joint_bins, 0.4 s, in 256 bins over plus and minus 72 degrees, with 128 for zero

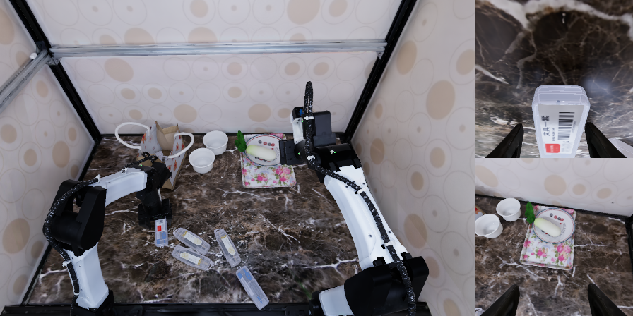R joints 10 81 86 -46 1 0, 393 -236 303, 74 12 -66, 17 -99 1, 71. L joints -18 112 72 -59 4 -29, 296 205 19, -15 -2 -99, 23 -97 -1, 63. Camera -137 -69 882, 65 0 -76, -1 -100 0

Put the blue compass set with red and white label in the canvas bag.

128 128 128 128 128 128 194 128 128 128 128 128 128 166
